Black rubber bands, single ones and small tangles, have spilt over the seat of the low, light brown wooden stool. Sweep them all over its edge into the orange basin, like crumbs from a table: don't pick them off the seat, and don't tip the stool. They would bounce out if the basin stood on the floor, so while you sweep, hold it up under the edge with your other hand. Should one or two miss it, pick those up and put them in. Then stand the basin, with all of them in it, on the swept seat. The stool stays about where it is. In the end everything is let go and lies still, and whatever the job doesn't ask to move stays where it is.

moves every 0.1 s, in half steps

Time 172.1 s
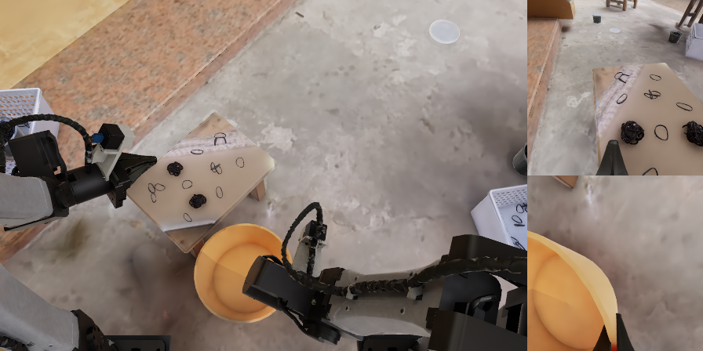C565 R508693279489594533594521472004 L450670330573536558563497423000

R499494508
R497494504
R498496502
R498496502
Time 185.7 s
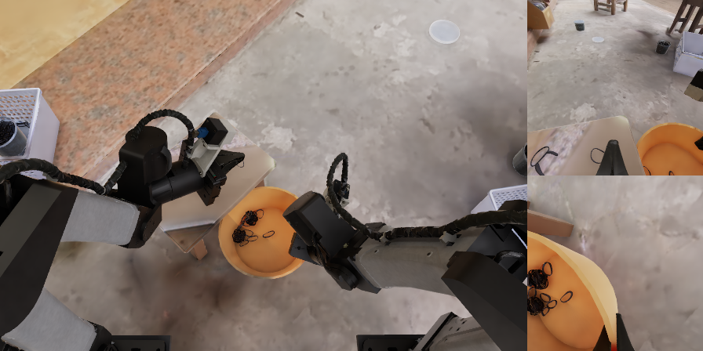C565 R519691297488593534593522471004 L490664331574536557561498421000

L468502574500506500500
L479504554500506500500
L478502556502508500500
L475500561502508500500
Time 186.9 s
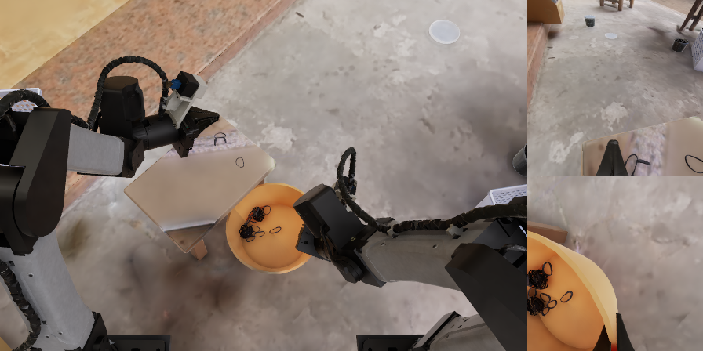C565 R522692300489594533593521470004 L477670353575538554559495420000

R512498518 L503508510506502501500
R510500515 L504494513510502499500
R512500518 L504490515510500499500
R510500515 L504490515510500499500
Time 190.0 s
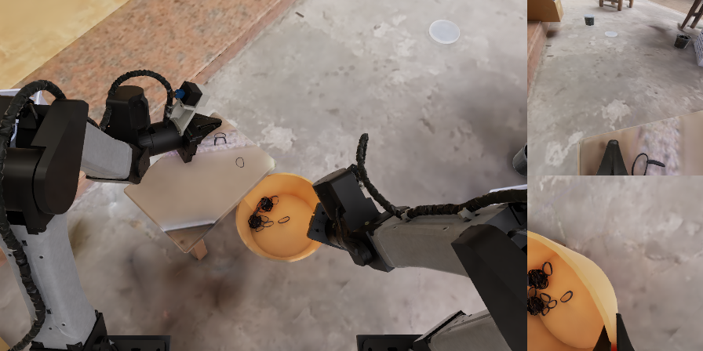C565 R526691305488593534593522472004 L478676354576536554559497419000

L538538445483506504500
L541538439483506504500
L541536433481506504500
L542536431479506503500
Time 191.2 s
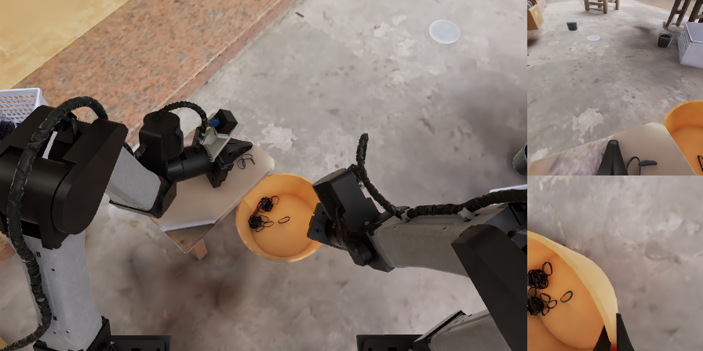C565 R526691305488593534593522472004 L494676340579534551554501416000

L529532433479500505500
L529532433479500505500
L527532437479498505500
L525530437481498504500
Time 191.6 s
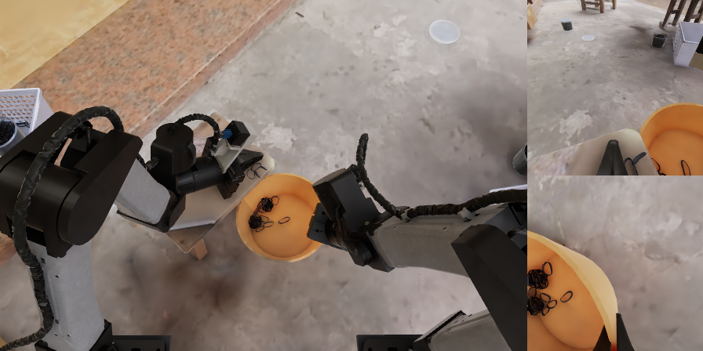C565 R526691305488593534593522472004 L499676335579534551554501416000

L523530437481498504500
L523530437483498506500
L522524442485496504500
L521516448488496502500
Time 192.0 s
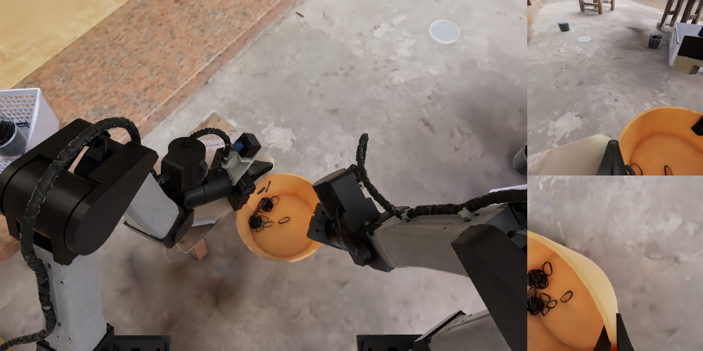C565 R526691305488593534593522472004 L504676330579534551554501416000

L514486459490496503500
L508458471492498501500
L500458482494498501500
L481444507
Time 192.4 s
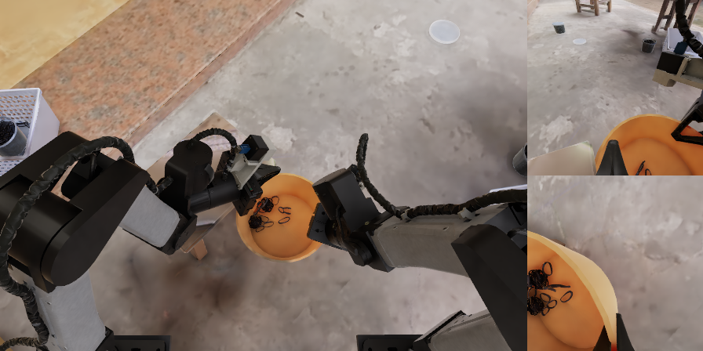C565 R526691305488593533593522472004 L507670326580534550553499415000

L463448517495494503500
L445460531495494503500
L433468547
L427490549499498504500
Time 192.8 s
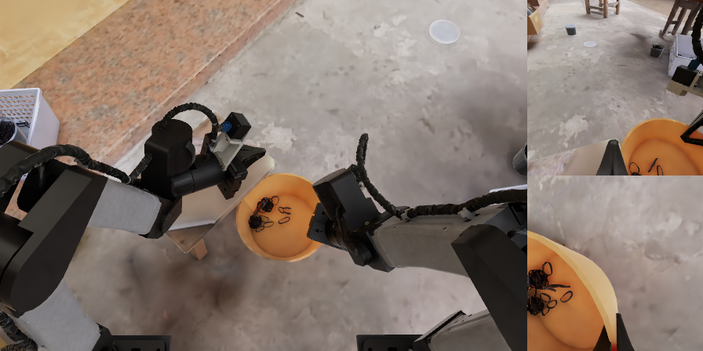C565 R526691305488593533593522472004 L498664333577535554558498418000

L450502525
L455502522
L450502525500504502500
L438500538
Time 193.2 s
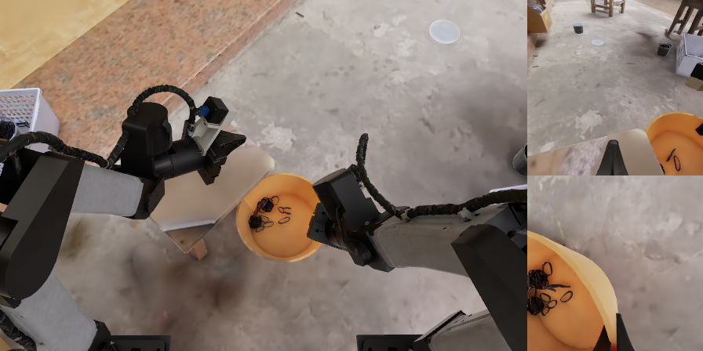C565 R526691305488593533593522472004 L489663339576535554559498419000

L447504533
L452506530
L450506529500506502500
L438504538500504502500
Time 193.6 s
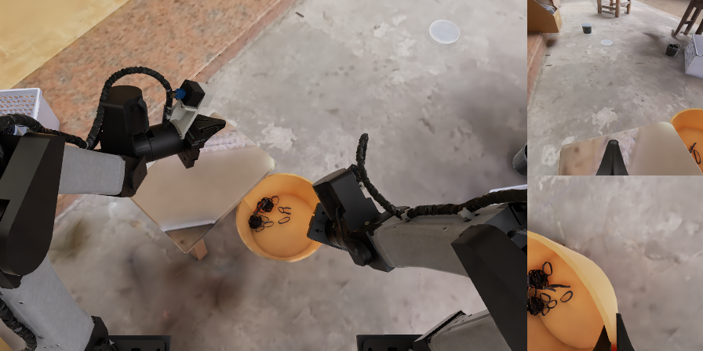C565 R526691305488593533593522472004 L480663347575535556560498420000

L448504527
L450506525
L450508525498504502500
L441506536
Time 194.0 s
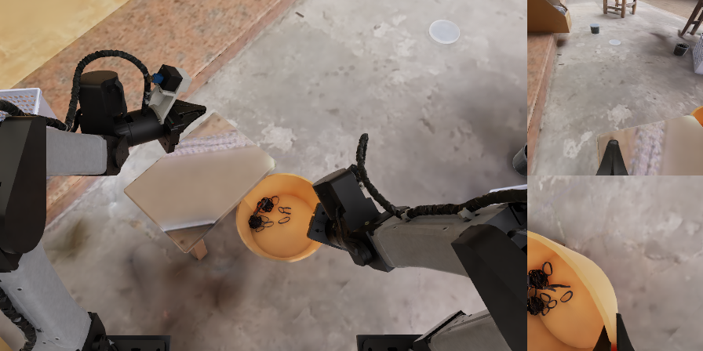C565 R526691305488593533593522472004 L470663354574535557561499421000

L448506527
L457506520496502501500
L468508514496504501500
L468508516
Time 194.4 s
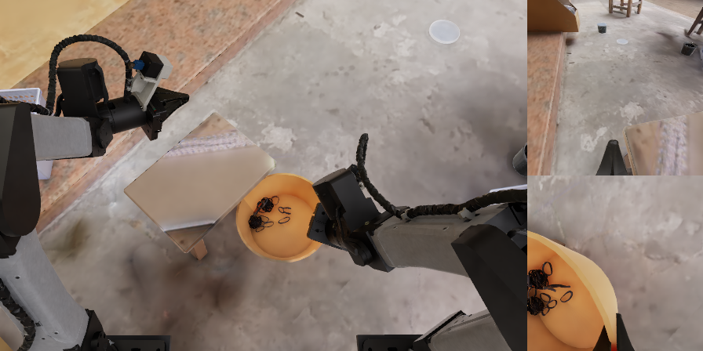C565 R526691305488593533593522472004 L463662360574535558562499422000

L466508513
L471508508
L479508503
L488506498
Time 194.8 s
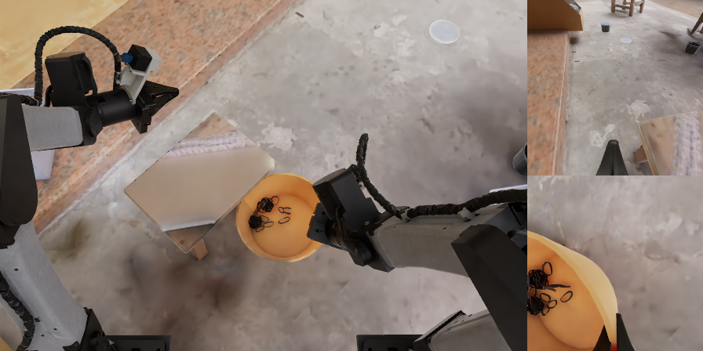C565 R526691305488593533593522472004 L458663363573536558562499422000

L490504499
L488504500498502500500
L485504504
L483504506
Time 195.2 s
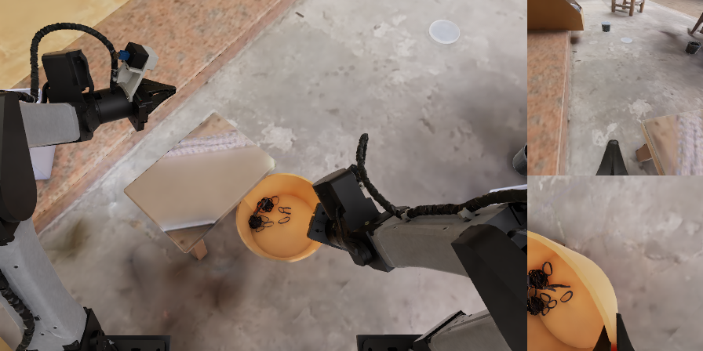C565 R526691305488593533593522472004 L457663365573536558562499422000

L486504502
L490504499
L497504494
L499504494
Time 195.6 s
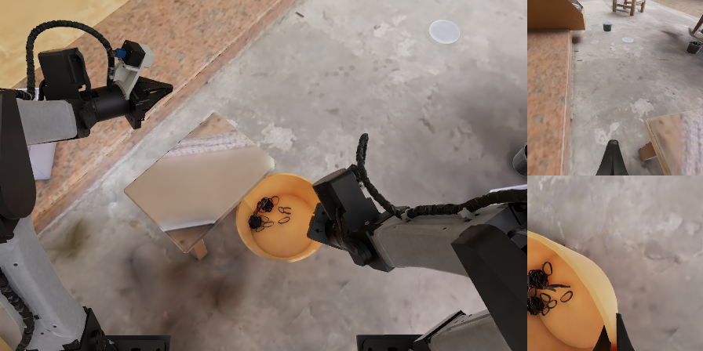C565 R526691305488593533593522472004 L455663365573536558562499422000

L499504494
L499504494
L499504496
L498502498
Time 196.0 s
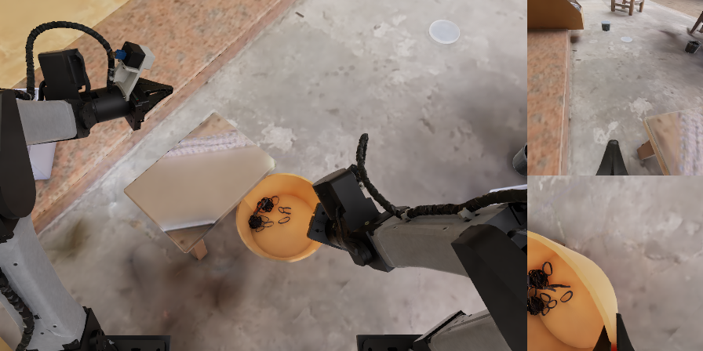C565 R526691305488593533593522472004 L455663365574536557562498421000

hold
hold
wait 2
R507498491
R515498480
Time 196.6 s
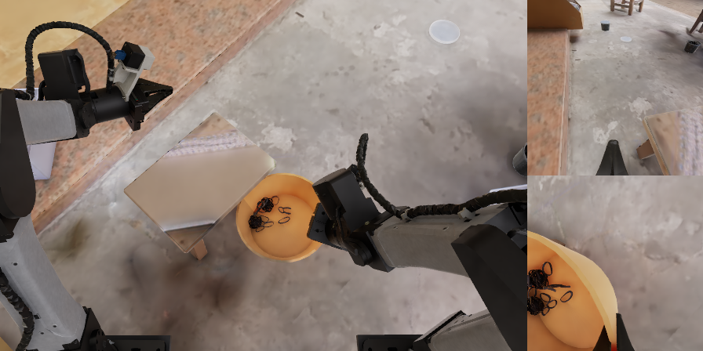C565 R527691305488593533593522472004 L455663365574536557561498421000

R527488461
R540478443
R525440449
R507414461
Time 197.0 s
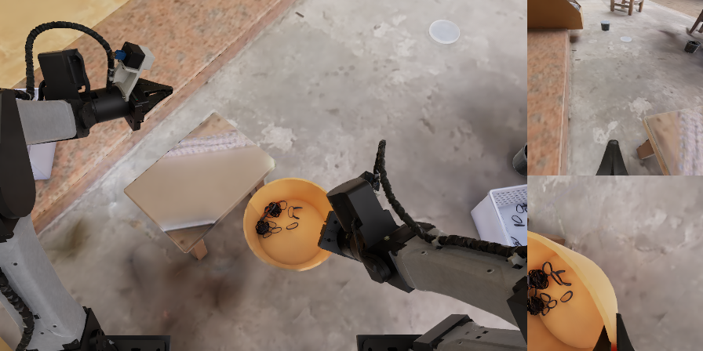C565 R530685300487592536593525472004 L455663365574536557561498421000

R490390466
R484380468493498495498
R466398481491502493498
R452422495487506490498
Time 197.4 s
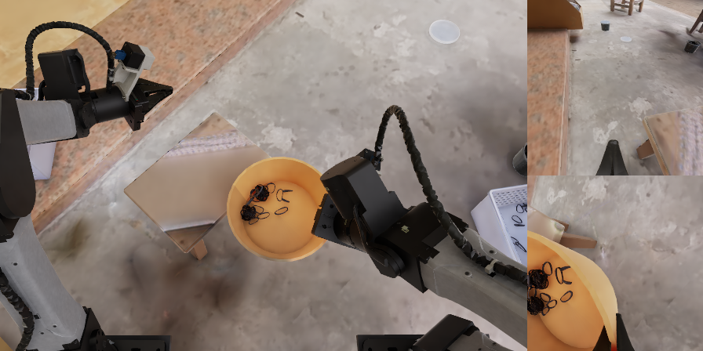C565 R523664300483591538593528475004 L455663365574536557561498421000

R442466510487508488498
R442492524491510489498
R443506531495512491498
R464504523499510496498
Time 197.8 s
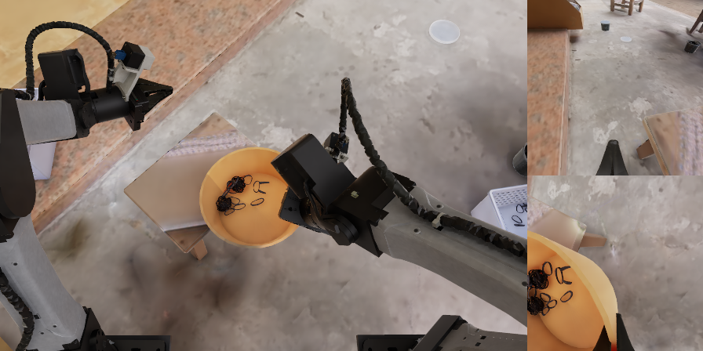C565 R512663304488594532593522471003 L455663365574536557561498421000

R455494532504510499498
R446492537506508501498
R427492549506508499498
R447494535504506501498
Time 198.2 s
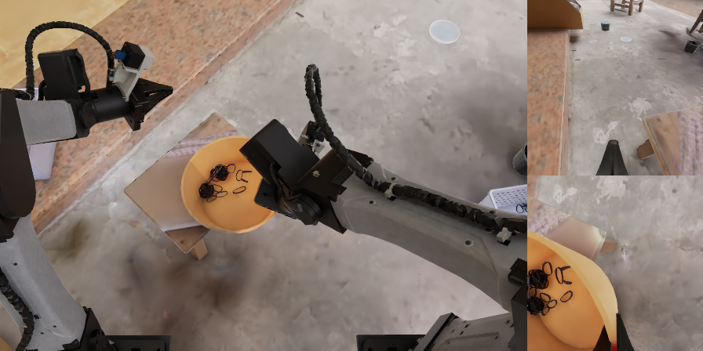C565 R503663310490594532592521468003 L455663365574536557561498421000

R447494535506506501498
R444494537506506499498
R434496541504506499498
R452496528504506499498
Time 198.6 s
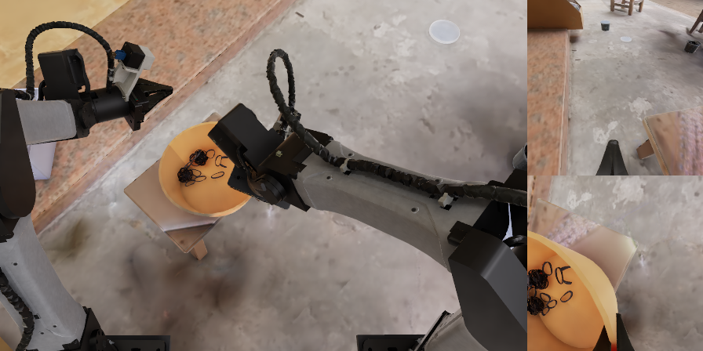C565 R493663316489594533591523466003 L455663365574536557561498421000

R467498520503506496498
R474502517503506496498
R471504518503504496498
R478512511
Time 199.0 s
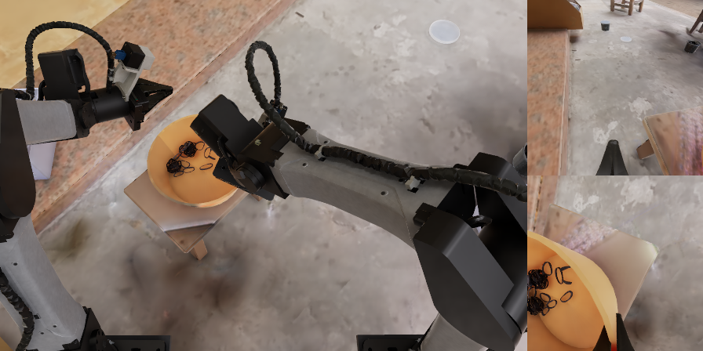C565 R488664320490594534591523464003 L455663365574536557561498421000

R485514504
R490516503
R487512504
R487510506
